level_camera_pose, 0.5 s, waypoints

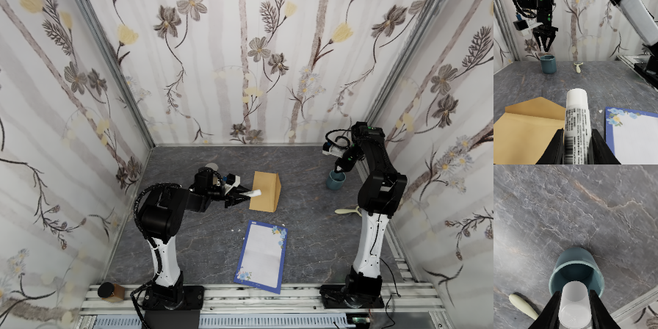R 415 780 622, -16 98 14, 60 -1 80, 24. L 2 767 476, 99 13 1, 2 0 -100, 24. Camera 900, 0 77 64, 100 0 0
R604695405484598514560499580024 L500692369599513501502500400024

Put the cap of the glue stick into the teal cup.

R605702406484598515560497580000 L500692369599513501501500400000
